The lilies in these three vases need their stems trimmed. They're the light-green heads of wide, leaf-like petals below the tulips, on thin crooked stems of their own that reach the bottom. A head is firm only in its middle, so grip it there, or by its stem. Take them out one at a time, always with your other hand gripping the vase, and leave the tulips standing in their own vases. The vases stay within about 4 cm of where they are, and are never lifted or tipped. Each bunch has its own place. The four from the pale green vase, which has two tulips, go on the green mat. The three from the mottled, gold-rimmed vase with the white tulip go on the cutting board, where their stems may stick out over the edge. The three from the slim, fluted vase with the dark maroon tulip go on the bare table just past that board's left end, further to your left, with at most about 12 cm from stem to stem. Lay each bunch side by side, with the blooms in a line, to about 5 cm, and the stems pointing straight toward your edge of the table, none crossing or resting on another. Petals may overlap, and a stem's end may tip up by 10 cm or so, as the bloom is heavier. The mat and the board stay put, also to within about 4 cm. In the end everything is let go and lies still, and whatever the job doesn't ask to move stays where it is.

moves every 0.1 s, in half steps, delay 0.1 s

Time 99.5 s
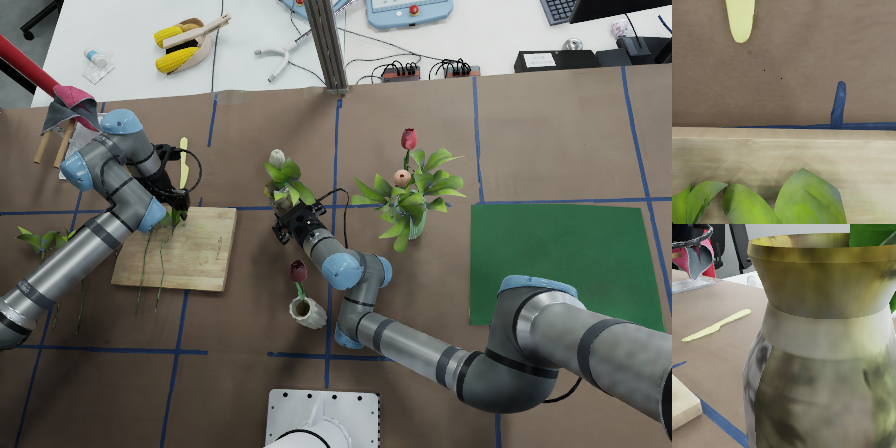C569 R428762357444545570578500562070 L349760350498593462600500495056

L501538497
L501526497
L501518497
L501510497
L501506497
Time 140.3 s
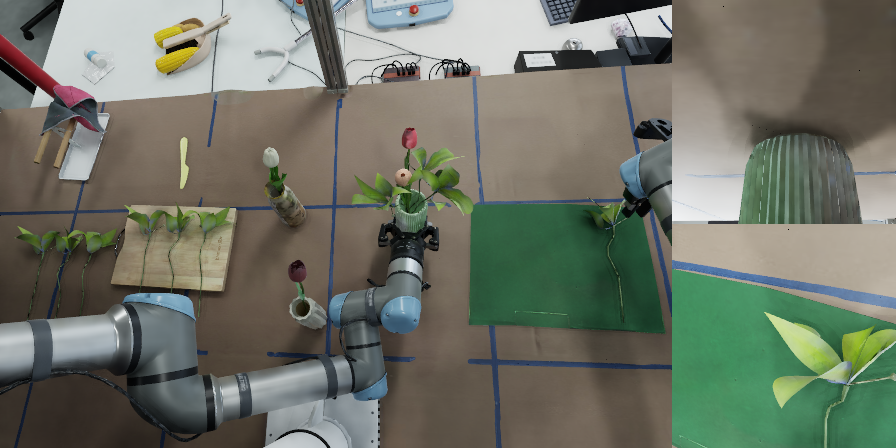C569 R628740335479589461595528512041 L510759347510550586401501511072

R331402448572494478518
R311414450575498487520
R296422452579502497517
R288426454581504505517
R283428457582506511514
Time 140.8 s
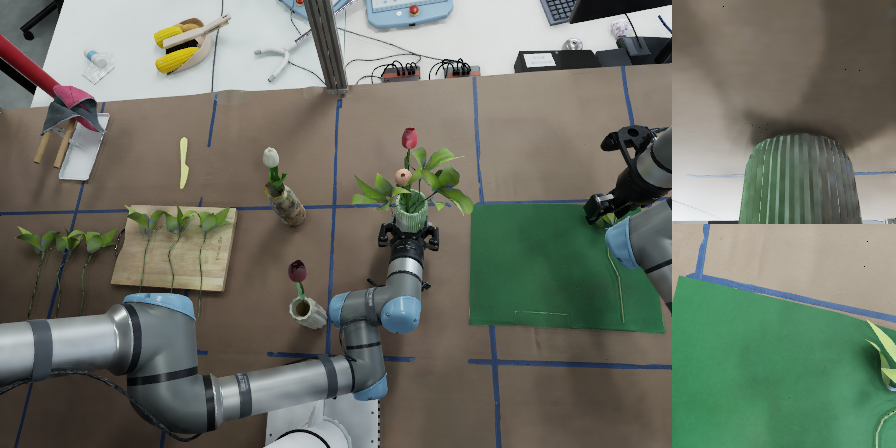C569 R602727329490599497597511522064 L510759347510550586401501511072

R282428460583506517514
R284428463583506522511
R292426465582506527512
R303426468582506532510
R319424471582504536507
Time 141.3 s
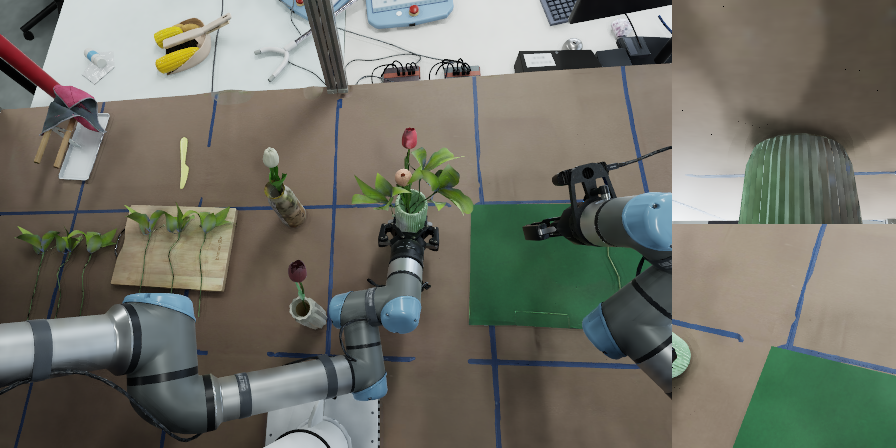C569 R570719323482590539597508524079 L510759347510550586401501511072

R333424472584504540505
R352426478585502544500
R368428478584502547500
R386438489576502545500
R401452496569502541500
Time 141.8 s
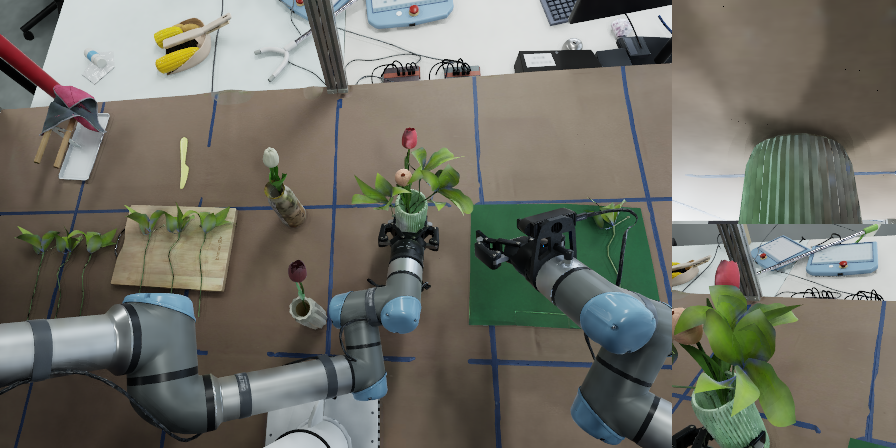C569 R546708321466560573594516530083 L510759347510550586401501511072

R421468506556502535500
R432482513546502529500
R448498522531500519500
R458510528521500513500
R473512525511500508500
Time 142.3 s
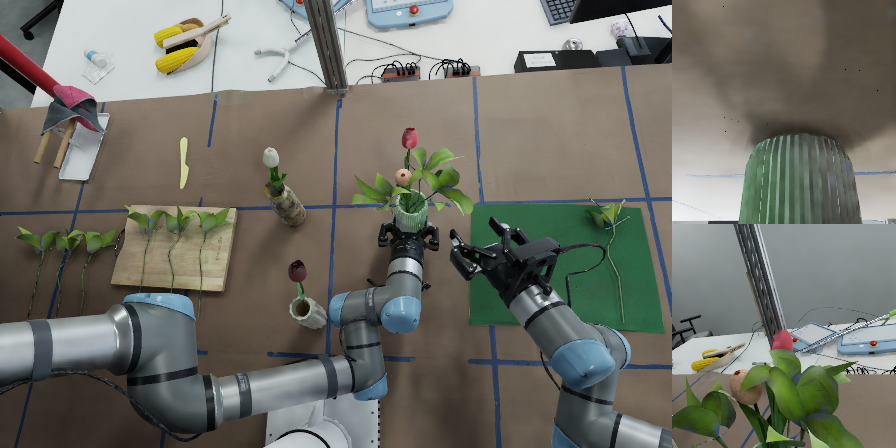C569 R535705322460534585591523534083 L510759347510550586401501511072

R485510518506500503500
R492506511
R497502506
hold
hold
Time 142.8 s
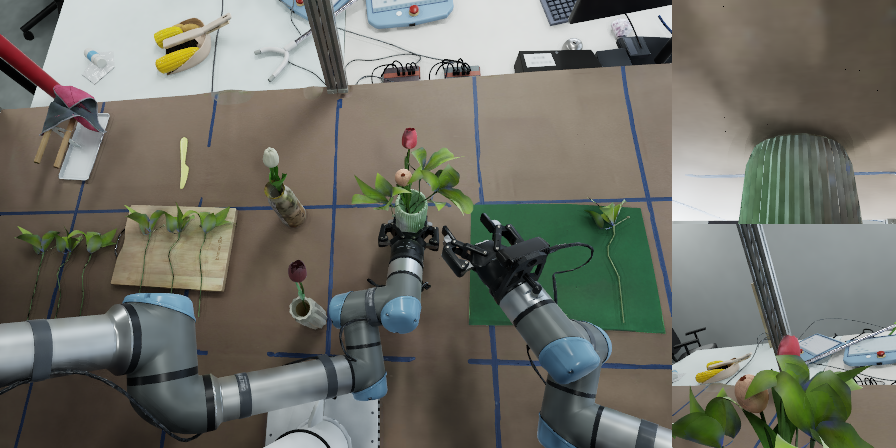C569 R533706324459531586591523535083 L510759347510550586401501511072

hold
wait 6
R497502499502510503500
R492504498507520508500
R484506500510530510500
R479508503514536513500
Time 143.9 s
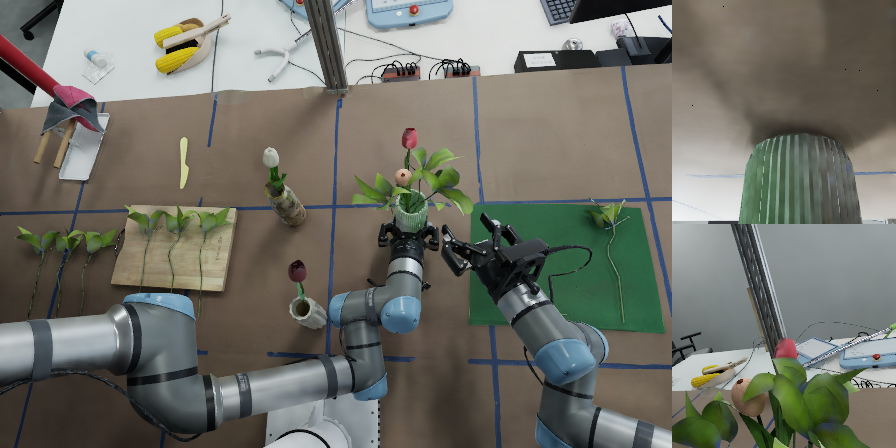C569 R532706325463528588592524531083 L510759347510550586401501511072

R476512514514540513500
R474514524514542513500
R474516540513538511500
R476516550512532509500
R478516563508522507500
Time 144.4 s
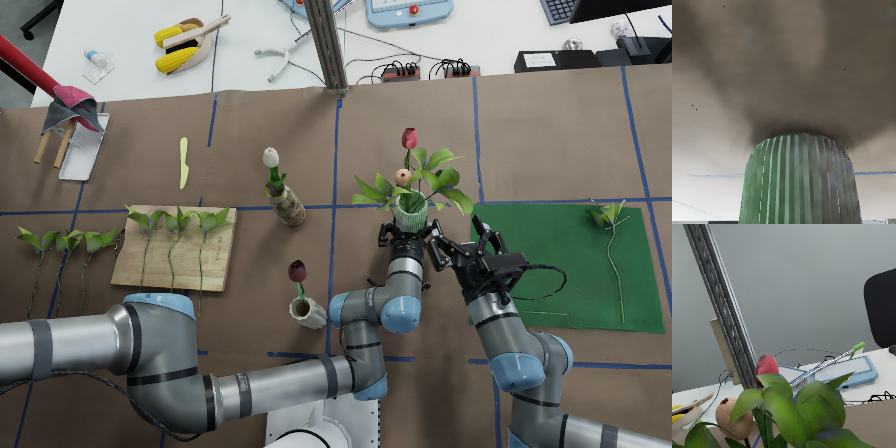C569 R529708328480520596595528513083 L510759347510550586401501511072

R480516571505514504500
R484514573504506503500
R486514570
R489512561
R491510553
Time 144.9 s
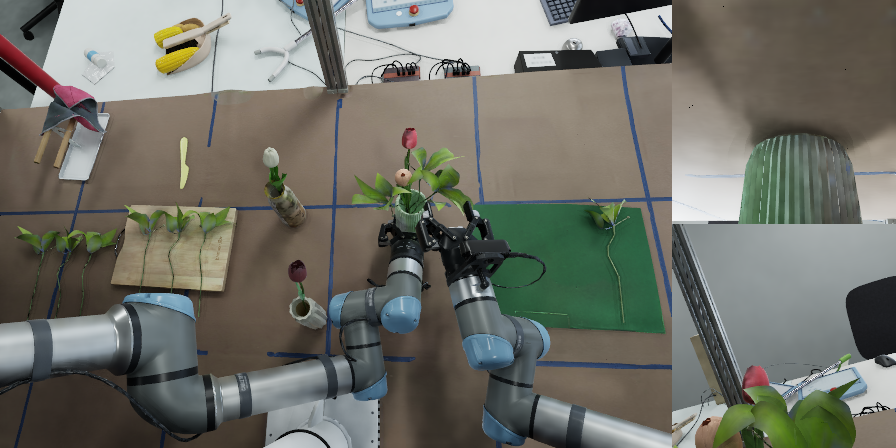C569 R527710339485517597595530509083 L510759347510550586401501511072

R494508542
R494506533
R497504523500500500460
R496502514500500500460
R498502508500500500460
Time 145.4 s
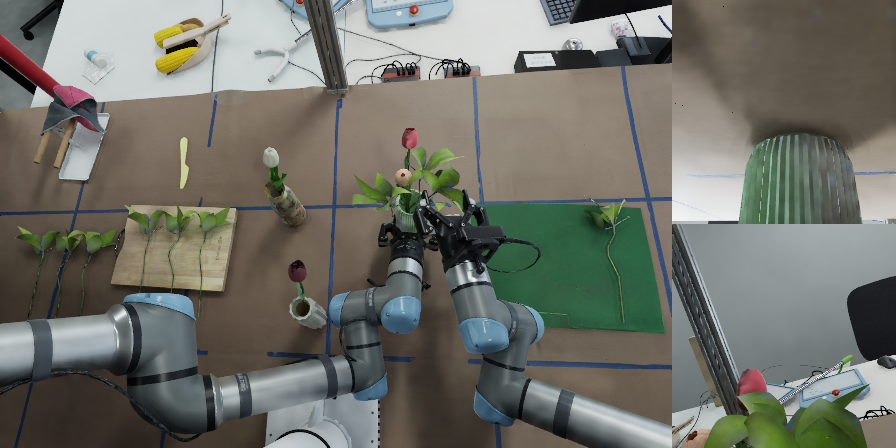C569 R526711344485517597595530509083 L510759347510550586401501511072

R497502504
R499500503500500500460
R498500501498500501460
R500500500498500501460
R500500500498500501460
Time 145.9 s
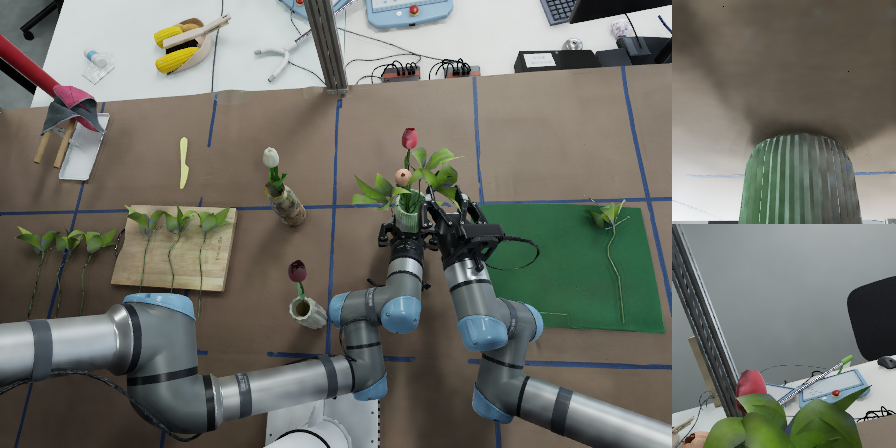C569 R526711345485517597595530509057 L510759347510550586401501511072

hold
hold
hold
hold
R501490497
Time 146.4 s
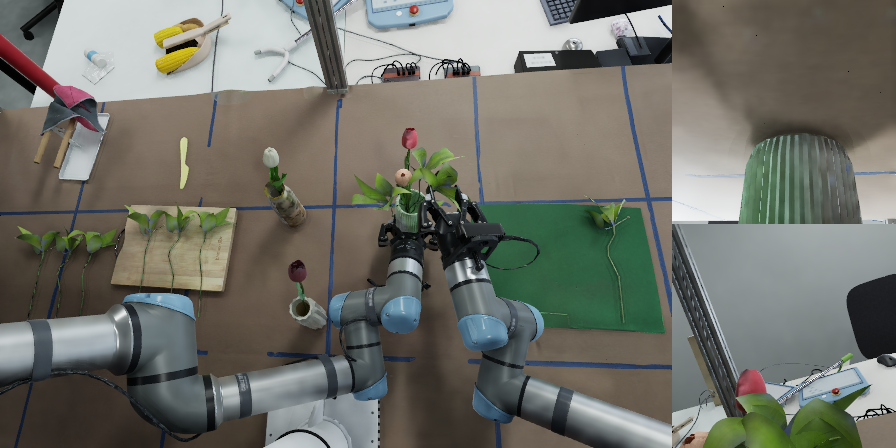C569 R526711345485518597595530509056 L510759347510550586401501511072

R503482496
R504464495
R506448494
R510424494
R516406491
R519386489
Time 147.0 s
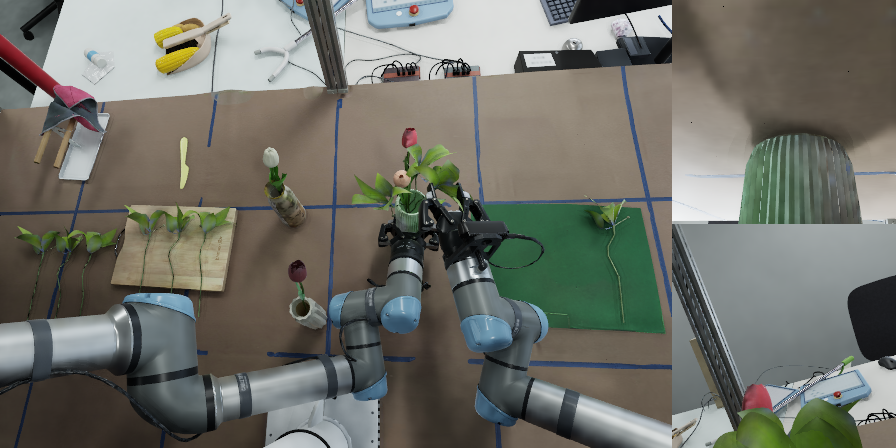C569 R526705344485518597595531509056 L510759347510550586401501511072

R520370486
R522358486
R523348485
R523344485
R522342486
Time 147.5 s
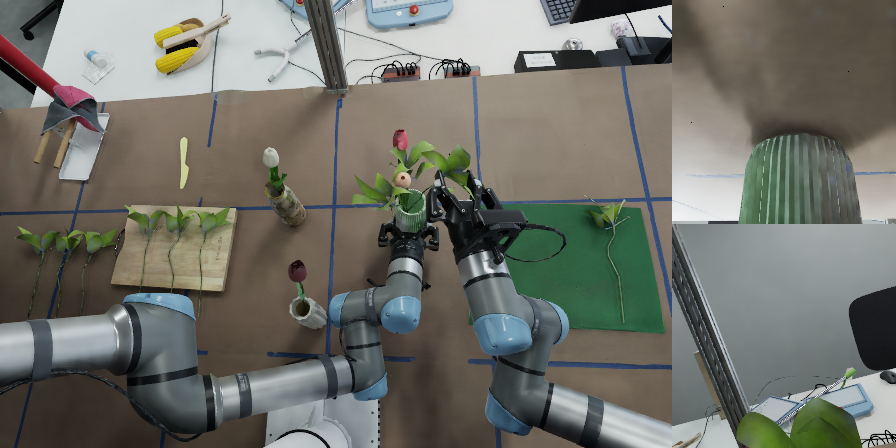C569 R529684341485518597595531509056 L510759347510550586401501511072

R520350486
R517360490
R514378492
R510394494
R507426496
